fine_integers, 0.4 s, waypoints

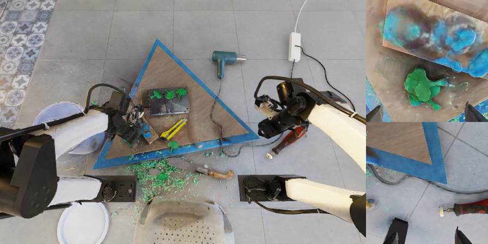R 219 -302 144, -1 0 -100, 44 -90 -1, 51. L 234 258 63, 6 -1 -100, -55 -83 -3, 77. Camera 53 28 755, 31 -1 -95, -1 -100 0
21938,-30177,14384,-30571,-7004,159,5068,23448,25826,6328,-29950,9074,-948,7666

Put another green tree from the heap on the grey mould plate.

21958,-30176,14384,-30585,-7012,139,5172,23085,25936,1591,-30129,8556,461,7710
